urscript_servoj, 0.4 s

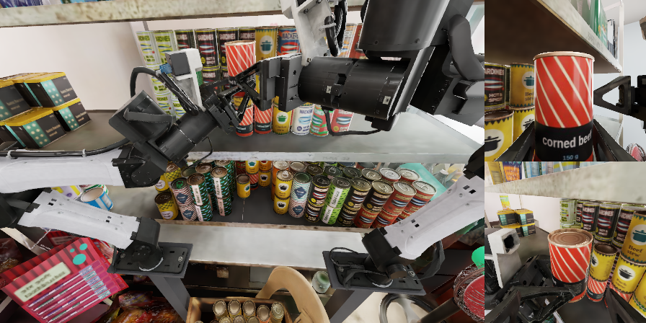R joints 97 64 84 -23 50 2, 91 2 498, 68 74 -3, 74 -68 1, 84. L joints -74 49 40 38 -18 9, 133 40 473, 52 -70 48, -81 -59 1, 52. Camera -245 5 570, 79 8 -60, 8 -100 -4
servoj([1.6913, 1.1235, 1.4703, -0.4059, 0.8657, 0.0294]) # right
rq_move(22) # right
servoj([-1.2899, 0.8475, 0.7047, 0.6639, -0.3061, 0.1632]) # left
rq_move(110) # left

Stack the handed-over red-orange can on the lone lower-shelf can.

rq_move(23) # right
servoj([-1.4712, 0.9113, 0.6763, 0.7738, -0.4962, 0.2875]) # left
rq_move(145) # left
